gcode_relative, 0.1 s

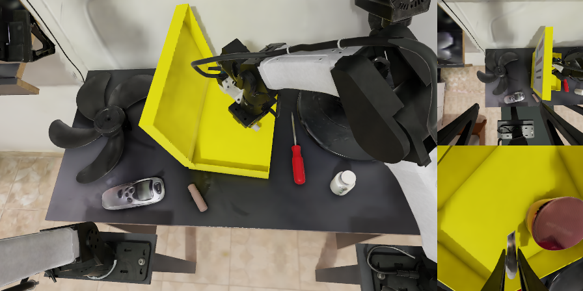R 357 21 53, 12 15 -98, 71 -71 -3, 16. L 273 346 423, 50 -2 -86, -2 -100 1, 92. Camera -13 -2 715, 40 13 -91, 6 -99 -12

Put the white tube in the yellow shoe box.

T1 G91 G1 X-0.1 Y-0.1 Z-2.2 A0.0 B0.0 C0.0 S12.3
